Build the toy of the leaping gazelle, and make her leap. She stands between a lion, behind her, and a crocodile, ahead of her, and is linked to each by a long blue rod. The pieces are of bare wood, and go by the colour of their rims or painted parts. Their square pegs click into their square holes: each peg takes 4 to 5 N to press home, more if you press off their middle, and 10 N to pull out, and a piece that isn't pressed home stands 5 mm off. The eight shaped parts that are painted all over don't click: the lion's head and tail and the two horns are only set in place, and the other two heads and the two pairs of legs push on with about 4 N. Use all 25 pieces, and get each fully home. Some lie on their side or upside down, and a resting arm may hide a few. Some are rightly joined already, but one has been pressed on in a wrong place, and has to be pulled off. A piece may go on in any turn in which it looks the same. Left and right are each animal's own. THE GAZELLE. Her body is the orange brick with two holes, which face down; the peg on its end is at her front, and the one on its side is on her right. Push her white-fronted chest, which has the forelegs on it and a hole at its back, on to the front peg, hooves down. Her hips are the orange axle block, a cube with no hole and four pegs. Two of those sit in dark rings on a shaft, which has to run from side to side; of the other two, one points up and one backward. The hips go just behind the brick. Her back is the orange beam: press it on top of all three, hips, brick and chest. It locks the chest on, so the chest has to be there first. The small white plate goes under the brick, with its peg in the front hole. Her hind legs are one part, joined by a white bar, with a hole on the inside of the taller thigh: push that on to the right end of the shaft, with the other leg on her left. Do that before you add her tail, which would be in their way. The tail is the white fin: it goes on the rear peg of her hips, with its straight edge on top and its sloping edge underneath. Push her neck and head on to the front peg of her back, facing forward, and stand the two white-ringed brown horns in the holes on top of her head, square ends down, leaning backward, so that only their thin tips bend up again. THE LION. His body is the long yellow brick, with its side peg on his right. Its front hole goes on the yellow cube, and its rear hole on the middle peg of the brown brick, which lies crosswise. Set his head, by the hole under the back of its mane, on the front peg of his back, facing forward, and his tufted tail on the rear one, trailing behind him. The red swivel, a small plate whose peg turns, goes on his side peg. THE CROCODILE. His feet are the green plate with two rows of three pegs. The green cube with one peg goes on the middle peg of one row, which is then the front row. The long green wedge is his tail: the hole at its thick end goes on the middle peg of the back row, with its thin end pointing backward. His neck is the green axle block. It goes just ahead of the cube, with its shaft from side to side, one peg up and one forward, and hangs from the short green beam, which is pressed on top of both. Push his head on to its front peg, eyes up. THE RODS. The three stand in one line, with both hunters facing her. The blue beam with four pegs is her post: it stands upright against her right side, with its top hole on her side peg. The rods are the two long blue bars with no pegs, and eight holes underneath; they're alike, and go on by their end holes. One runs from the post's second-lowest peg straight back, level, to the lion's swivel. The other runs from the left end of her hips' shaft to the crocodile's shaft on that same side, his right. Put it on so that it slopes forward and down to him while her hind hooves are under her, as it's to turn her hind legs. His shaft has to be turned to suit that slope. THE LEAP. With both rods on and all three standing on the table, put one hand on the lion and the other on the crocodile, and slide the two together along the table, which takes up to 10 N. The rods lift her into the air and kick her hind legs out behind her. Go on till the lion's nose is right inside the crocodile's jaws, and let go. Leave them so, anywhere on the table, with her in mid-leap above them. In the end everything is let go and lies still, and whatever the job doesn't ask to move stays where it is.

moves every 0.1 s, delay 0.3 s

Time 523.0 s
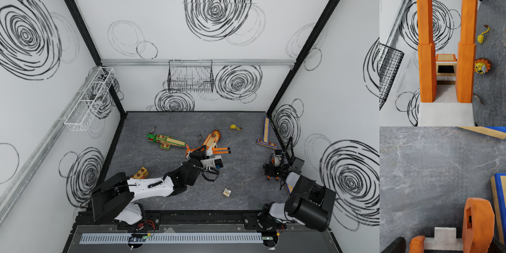C550 R622717354502575566600500497080 L522667354546513588534589470032

R499506496497502500500
R498506495497502500500
R498506495497502501500
R498506495497502501500
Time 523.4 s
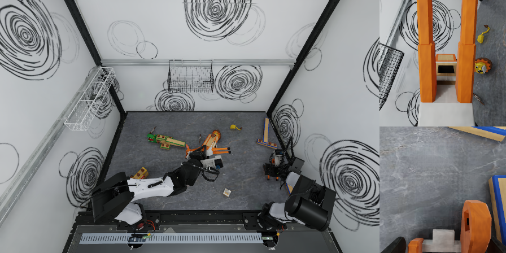C550 R622717354503575567600499496080 L522667354546513588534589470032

R498506495497502501500
R498506495498502501500
R498506495
R498506495
R498506496
R499505496
R499505497
R499504497
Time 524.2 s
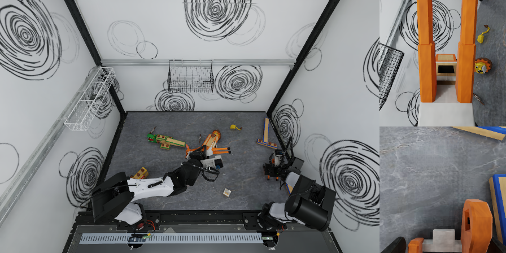C550 R622717354503575566600499496080 L522667354546513588534589470032

R499504497
R499504497
R499504497
R499504497
R499504497
R499504497
R499504497
R499503498
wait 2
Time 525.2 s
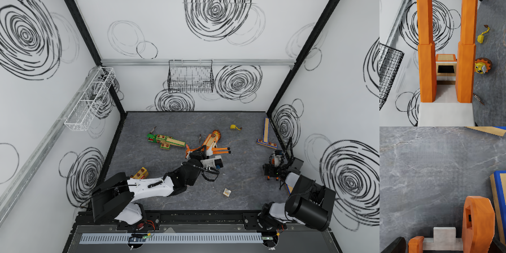C550 R622718353504576565600500495080 L522667354546513588534589470032

R500500500499500500468
R500500500499500500468
R500500500499500500483
R500500500500500500487
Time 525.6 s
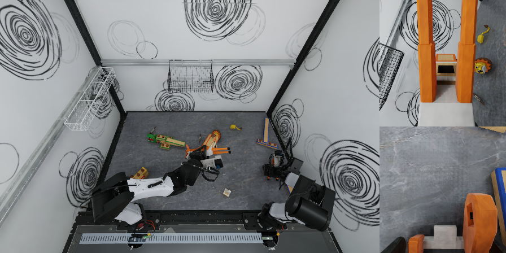C550 R621718353504576565600500495073 L522667354546513588534589470032

R500500500500499500487
R500500500500499500487
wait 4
R497493497498499501490 L504499498492503486490
R495487494496499502490 L509497496485506472490
R493471503501494499490 L510495495477509460490
R494456514508490495490 L509496496472509455490
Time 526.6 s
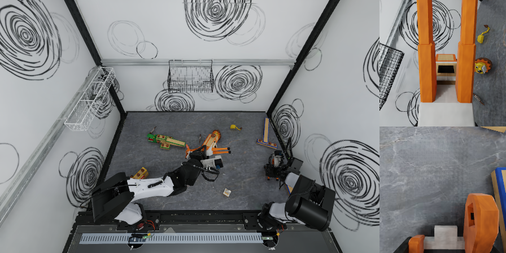C550 R621718353504576565600499495062 L522667354546513588535589469032

R486445532518481489490 L508497495469510454490
R476441543525472485490 L509499494466511455490
R464441545529466483490 L509500492464511456490
R459437546533463481490 L509499491462511457490
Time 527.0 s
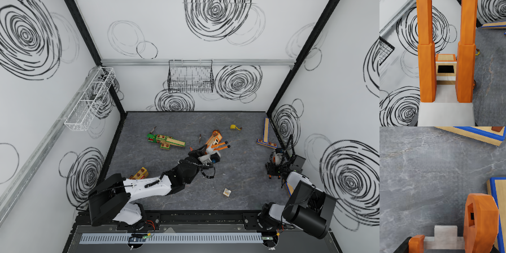C550 R620709355503573568600495501062 L524663353557510581563558448032

R453432542536462479490 L508499489460512459490
R449427539539462478490 L507499489459512460490
R446425531540463478490 L505500489457512462490
R444424524541464478490 L505500487456513463490
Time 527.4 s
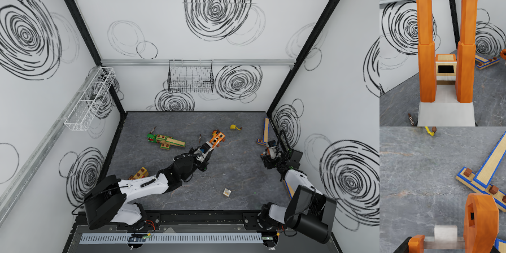C550 R609697367486557581592476532062 L526660351569509572571508430032

R443424515543465478490 L504500486455513465490
R441424509544466479490 L503499485454514466490
R440425499545467480490 L502499484452514468490
R440425493546468480490 L502499483451514470490
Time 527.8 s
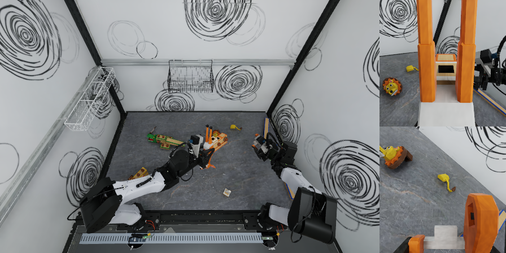C550 R594683375467537587572450549062 L527658349578508562559461430032

R442428484547469481490 L501499482451514473490
R443430478548470482490 L500499482451514475490
R445433470549471484490 L498500486458512480490
R447436464549472485490 L497501489464510484490
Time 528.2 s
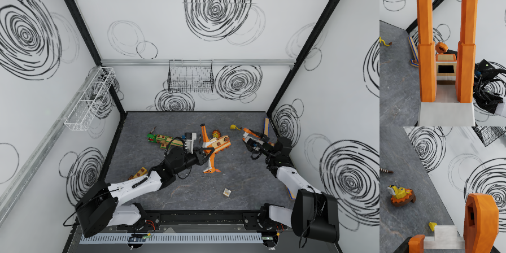C550 R574666376440513579539418543062 L527654345588505547529415455032

R453444462547475488490 L498504494477506492490
R459450462544478490490 L498506498488503497490
R471466471533485494490 L499507500494501501490
R480480480524491497490 L499508502496500502490
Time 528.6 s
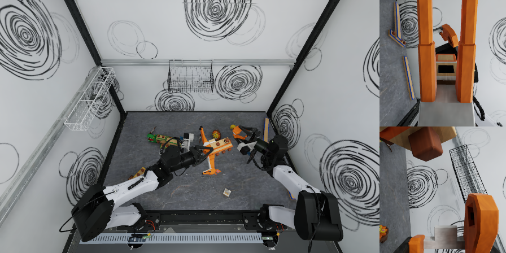C550 R558653370421497562517403518062 L526651342592503538510402483032

R490494491513496499490 L499507502497500502490
R495506497505498499490 L499507502497500502490
R498509499 L499507502497500502490
R499505499 L499507502497500502490
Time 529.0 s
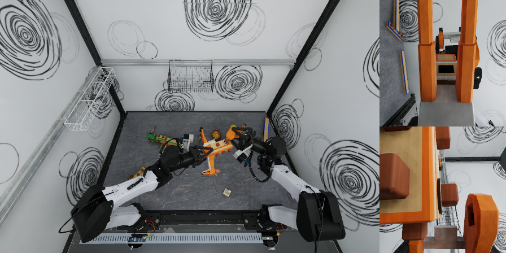C550 R548645362411487544509401489062 L526651341593503536508401488032

L498506502497500502490
L498507502497500502490
L499506502
L500504501
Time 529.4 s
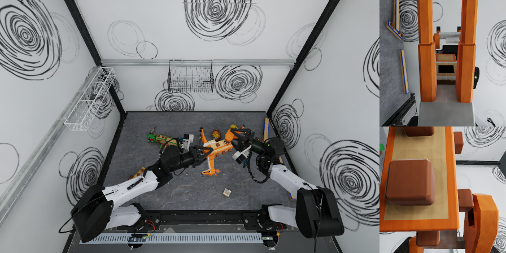C550 R547647362411488543508401489062 L525651341593503536508401489032

L500504501
L500504501
L500504501
L500504501
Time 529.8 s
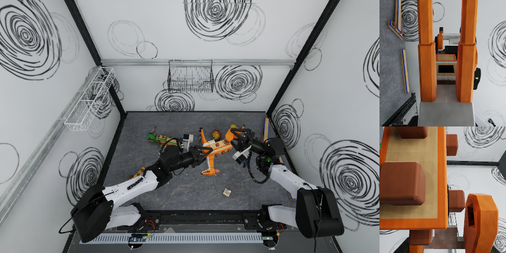C550 R547647362411488543508401489062 L525652341593504536508401490032

L500503501
L500502501
hold
hold
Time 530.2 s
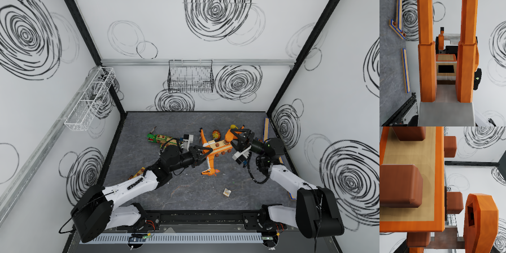C550 R547647362410488543508401489062 L525653341593505536509401491032

hold
hold
hold
R500493493502502501490
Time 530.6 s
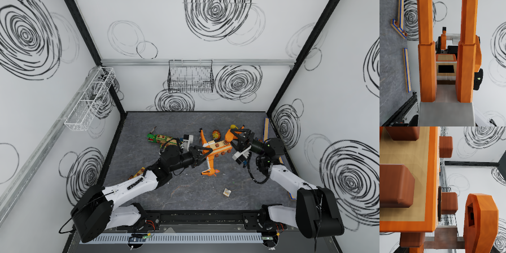C550 R547647362411488543508401489062 L525653341593506536510401491032

R499486485504503501490
R499486486504502500490
R500489492503501500490
R498503499499500499490
R497509502496499499490 L500500502
R497511503495500499490 L500499502
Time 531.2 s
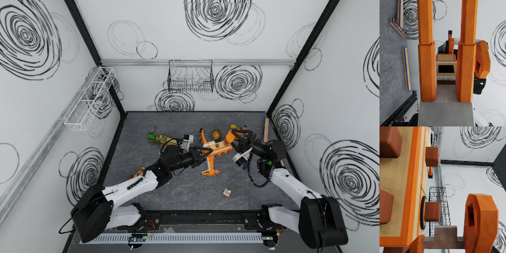C550 R547643358412485545509402484062 L525653341594506535509401491032

R497513503494500499490
R497515503494500498490 L500499502
R496515504494499498490 L500498502
R496515504494499498490 L500497502
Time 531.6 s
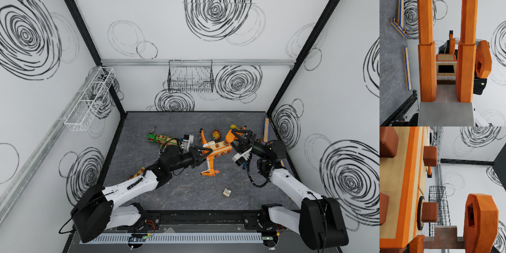C550 R547645359412486546509401485062 L525653341594506535510401492032

R497512503495499499490 L500497502
R498508501497499499490 L500497502
R499505501 L500497502
R500504501 L500497502
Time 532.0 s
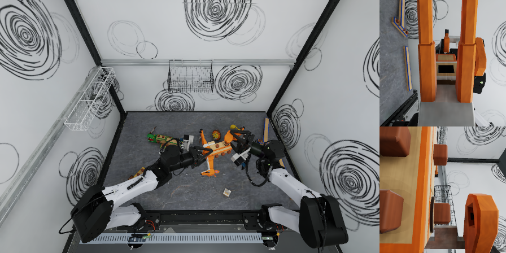C550 R546648360412488547508401490062 L525654341594507535510401492032

R500504501 L500497502
R500504501 L500497501
R500504501 L500497501
R500504501 L501497501
R500504500 L501497501
R500503500 L501497501
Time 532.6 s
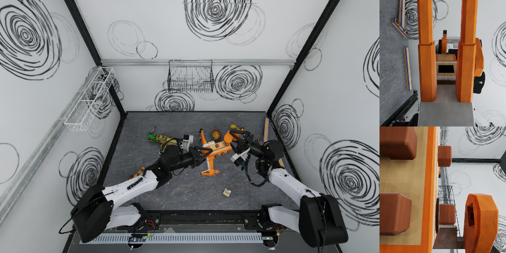C550 R546648360412489547508401490062 L525654341593507535510401492032

R500503500 L501497500
R500502500 L501497500
R500502500 L501497500
R500502500 L501497500
R500502500 L501497500
R500502500 L501497500
L501497500
L500498499
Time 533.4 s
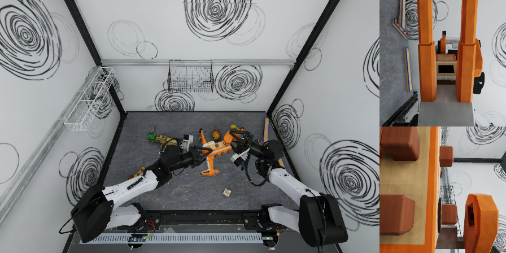C550 R546649360412489547508401491062 L525653341593506536510401492032

hold
hold
hold
hold
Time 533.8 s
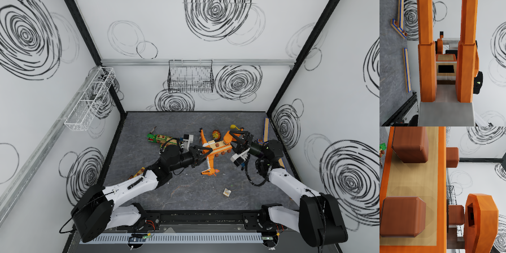C550 R546649360412489547507401491062 L525653341593506536509401491032

hold
R502500500
R504500500500501500490
R503501500
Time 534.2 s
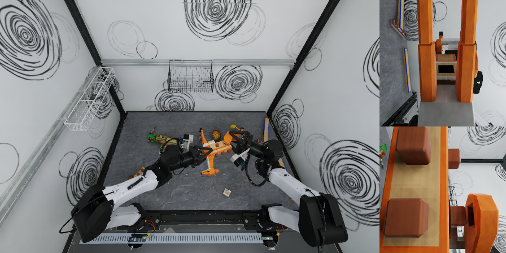C550 R546649360412490546507401491062 L525653341593506536509401491032

R503502500
R502503500
R502503500
R502502501500501499490
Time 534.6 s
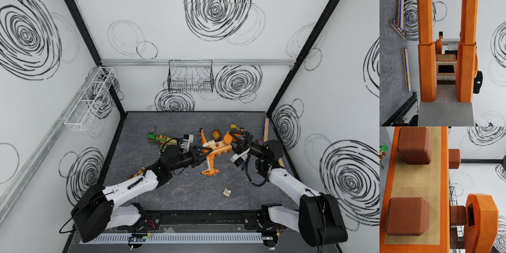C550 R546649360412490546507401492062 L525653341593506536509401491032

R502502501
R501503501
R501503500
R502504501
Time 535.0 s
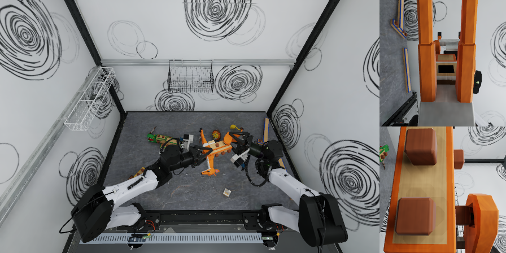C550 R546650360412490546507401492062 L525653341593506536509401491032

R502505501500500500490
R502504503501499501490
R503502503502499502490
R500501498502497502490
